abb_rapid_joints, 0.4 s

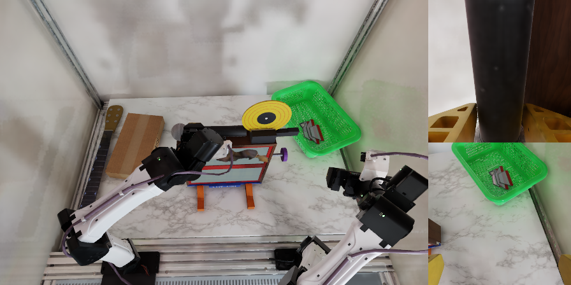R joints -47 49 81 -79 -27 -26, 176 -383 342, 75 -14 -65, -20 -98 -1, 92. L joints -56 88 101 -57 -46 57, 309 58 366, 87 -2 -49, -49 4 -87, 33. Camera -104 1 986, 52 0 -85, -2 -100 -1
T_ROB_R: MoveAbsJ [-46.8,49.1,81.3,-79.0,-27.4,-25.6], vmax, fine, tool0;
T_ROB_R: g_MoveTo 92.4;
T_ROB_L: MoveAbsJ [-55.6,88.3,101.1,-57.4,-46.4,56.8], vmax, fine, tool0;
T_ROB_L: g_MoveTo 33.1;

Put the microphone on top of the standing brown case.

T_ROB_R: g_MoveTo 93.0;
T_ROB_L: MoveAbsJ [-54.9,91.4,107.4,-68.5,-41.6,54.6], vmax, fine, tool0;
T_ROB_L: g_MoveTo 19.7;
